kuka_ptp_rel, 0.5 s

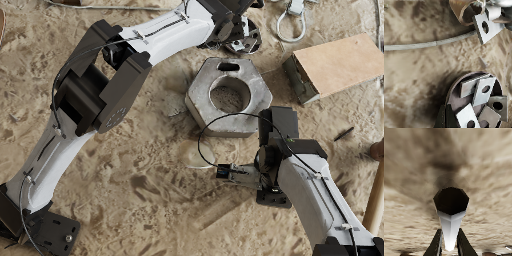R joints 17 86 43 -48 17 -80, 221 -214 14, 6 -29 -96, 99 13 3, 20. L joints -26 136 109 -36 -7 -53, 517 -3 23, 46 -10 -88, 41 -86 31, 4. Camera -2 4 851, 32 -2 -95, 30 -95 12

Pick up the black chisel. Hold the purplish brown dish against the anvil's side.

R: PTP_REL {A1 0.01, A2 0.25, A3 0.49, A4 -0.31, A5 -0.28, A6 0.04}
R: GRIP(0.0)
L: GRIP(0.0)
